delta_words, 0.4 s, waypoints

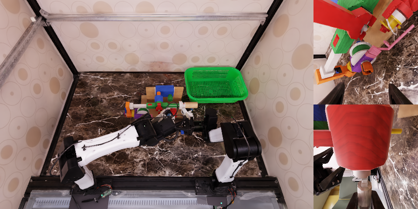R 97 792 359, -100 3 -1, 3 100 0, 15. L -43 708 348, -13 69 71, 56 64 -52, 60. Camera 912, 0 85 53, 100 0 0

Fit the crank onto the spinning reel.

R up 4 away 1 tipaway 1 close 15 L open 1
